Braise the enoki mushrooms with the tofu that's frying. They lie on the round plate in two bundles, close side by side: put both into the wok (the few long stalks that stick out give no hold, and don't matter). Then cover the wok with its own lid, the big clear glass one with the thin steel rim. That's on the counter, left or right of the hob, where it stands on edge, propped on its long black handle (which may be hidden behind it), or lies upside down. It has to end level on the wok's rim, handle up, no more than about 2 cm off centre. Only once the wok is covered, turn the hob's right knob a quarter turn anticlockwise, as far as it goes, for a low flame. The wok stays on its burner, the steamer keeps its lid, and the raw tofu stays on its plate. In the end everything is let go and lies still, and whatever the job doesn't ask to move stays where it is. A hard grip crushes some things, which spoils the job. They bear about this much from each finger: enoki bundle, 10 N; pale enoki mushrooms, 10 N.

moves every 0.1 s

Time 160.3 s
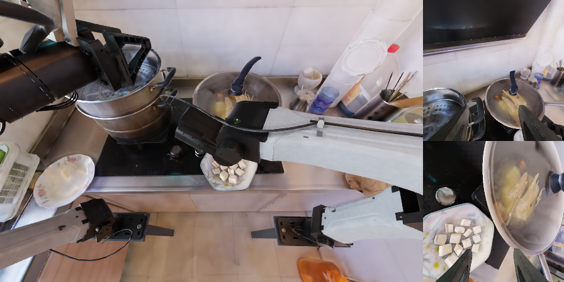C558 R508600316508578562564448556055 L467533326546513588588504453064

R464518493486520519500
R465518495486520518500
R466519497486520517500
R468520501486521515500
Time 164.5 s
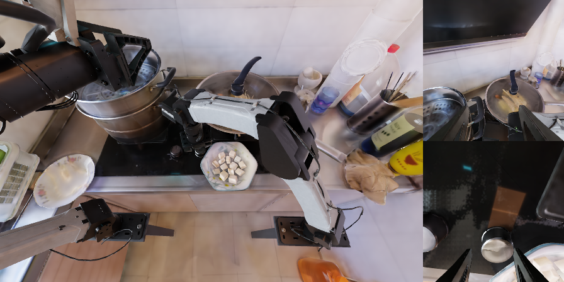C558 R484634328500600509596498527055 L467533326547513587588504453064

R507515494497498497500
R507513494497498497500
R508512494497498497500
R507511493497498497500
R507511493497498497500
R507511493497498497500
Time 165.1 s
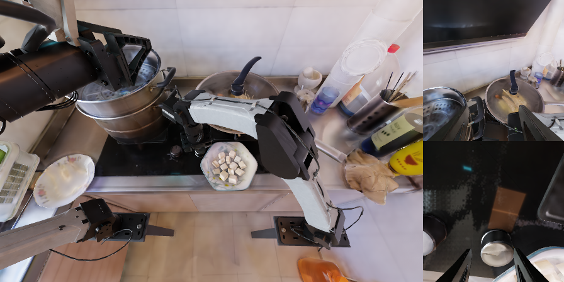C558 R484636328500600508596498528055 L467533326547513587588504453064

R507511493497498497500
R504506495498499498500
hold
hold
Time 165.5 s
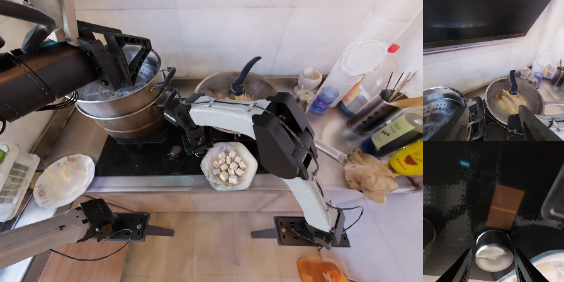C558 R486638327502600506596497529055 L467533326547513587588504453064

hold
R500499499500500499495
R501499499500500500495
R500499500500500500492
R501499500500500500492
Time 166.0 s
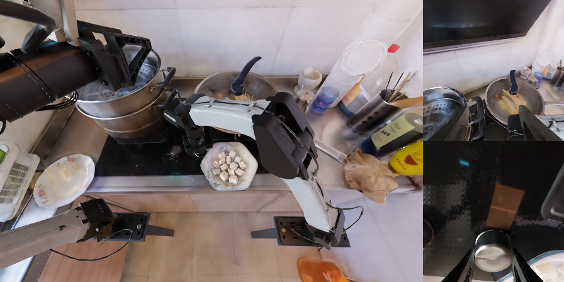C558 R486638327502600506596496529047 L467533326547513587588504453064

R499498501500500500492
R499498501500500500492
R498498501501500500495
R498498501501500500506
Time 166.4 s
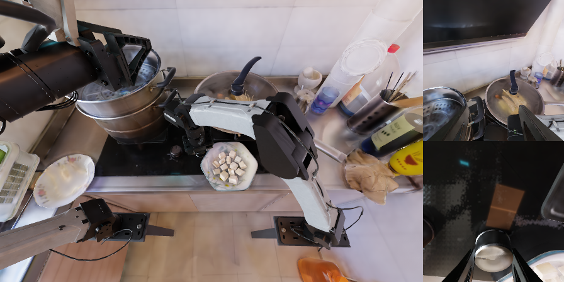C558 R486638327502600506596496529046 L467533326547513587588504453064

R499498502
R499498502
R499498502500491500500
R499498502500482499500
R499498502500471498500
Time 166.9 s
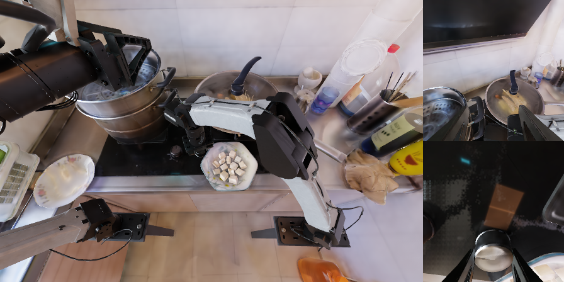C558 R486638327502600505593496537047 L467533326547513587588504453064

R499498502500464498500
R499498502500460497500
R499498502500458497500
R499498502500457497500
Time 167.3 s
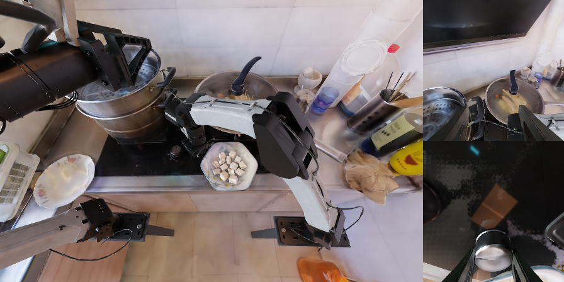C558 R486638326502600504574496568047 L467533326547513587588504453064

R499498502500456497500
R499498502500456497500
R498498502500455497500
R498498502500455497500
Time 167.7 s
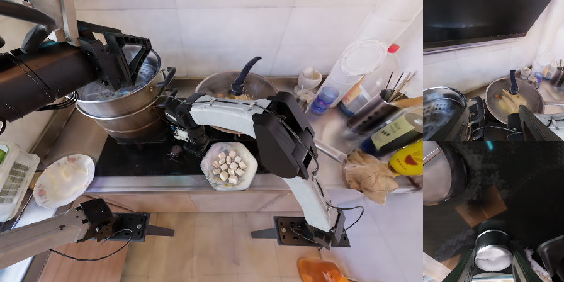C558 R486638325503600503540496592047 L467533326547513587588504453064

R498498501500455497500
R498498501500457497500
R498498501500458497500
R498498501500461497500
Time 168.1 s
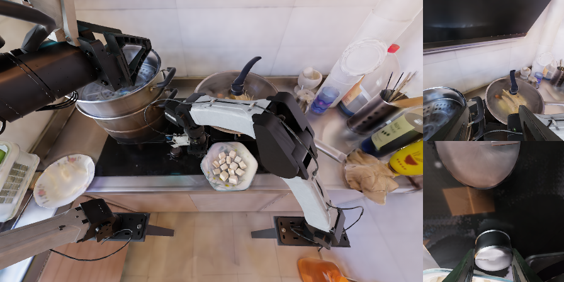C558 R487638325504600504500496600047 L467533326547513587588504453064

R498498501500465498500
R498498501500469498500
R498499501500473499500
R498499501500476499500
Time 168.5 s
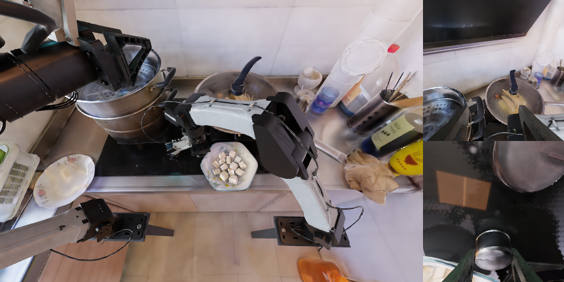C558 R488638325505600505473497596046 L467533326547513587588504453064

R499499500500478499500
R499499500500483499500
R500500500500500500500
R500500500500500500500
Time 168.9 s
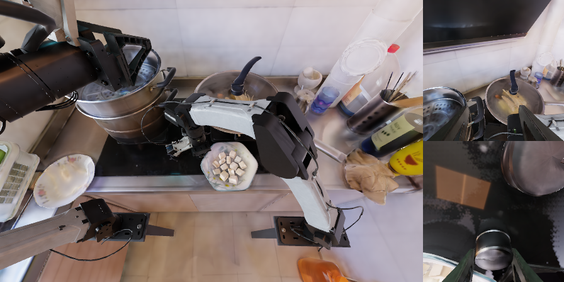C558 R488638325505600505467497594047 L467533326547513587588504453064

hold
hold
R499500501500500500514
R499500501500500500506
hold
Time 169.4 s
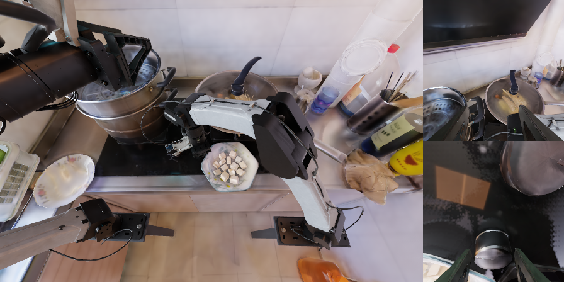C558 R488638325505600505467497594054 L467533326547513587588504453064

hold
hold
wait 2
R499487499
R499474498
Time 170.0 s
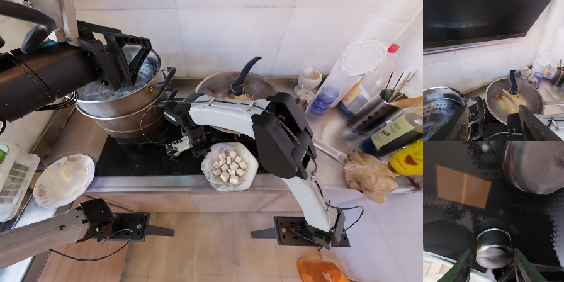C558 R488637325507600503467499594053 L467533326547513587588504453064

R497462493
R492454489502500503500
R489448483503500504500
R486441479504500505500
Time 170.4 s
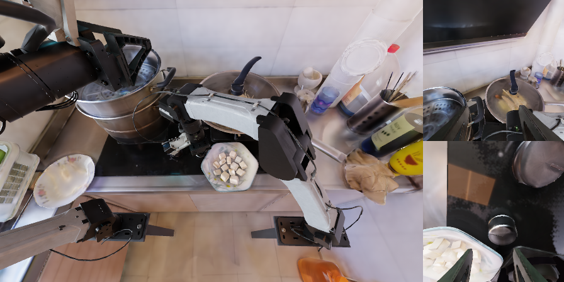C558 R488628321511599501466503594053 L467533326547513587588504453064

R488451485504501506500
R490463494505501507500
R495475499504502506500
R498481499503501504500
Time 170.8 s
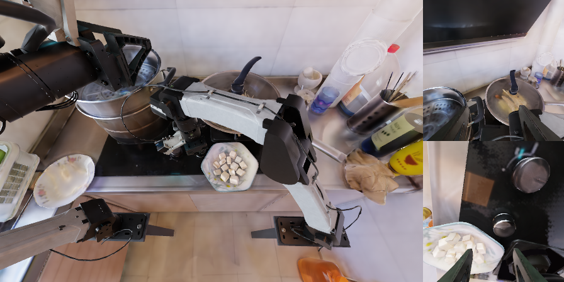C558 R486622319509600502466501594053 L467533326547513587588504453064

R499481499503501504500
R498481499503501504500
R498482499503501504500
R498487498502500503500
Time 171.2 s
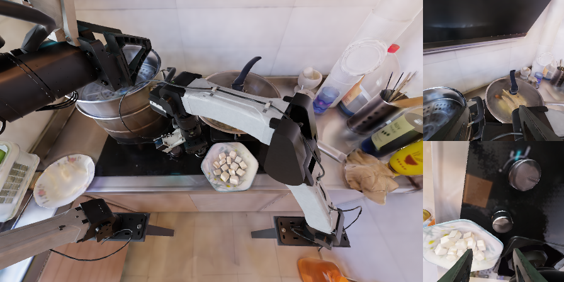C558 R485618319506600504467498594053 L467533326547513587588504453064

R499494498
hold
R500503499
R501503499
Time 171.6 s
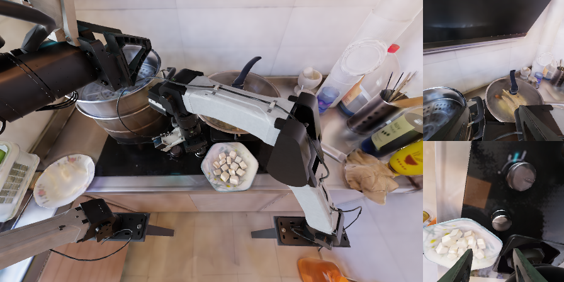C558 R485616318505600505467497594053 L467533326547513587588504453064

R501503499
R501503499
R501503499
R501503499
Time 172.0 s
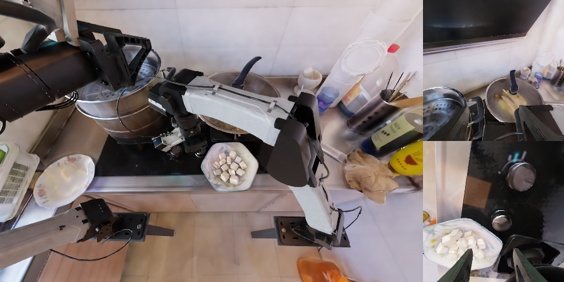C558 R485616318505600505467497594053 L467533326547513587588504453064

R501503500
R501503500
R501503500
R501502500
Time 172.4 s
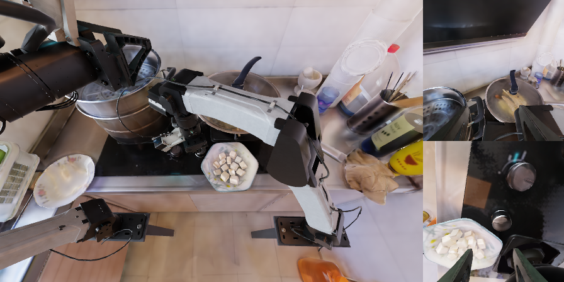C558 R485616318505600505467497594053 L467533326547513587588504453064

R501502500
R501502500
R500502500
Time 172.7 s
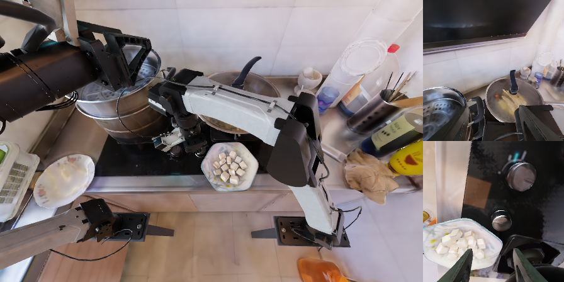C558 R485616318505600505467497594053 L467533326547513587588504453064

R500502500
R500502500
R500502500
R500502500
R500502500
R500502500
R500502500
R500502500
R500502500
done
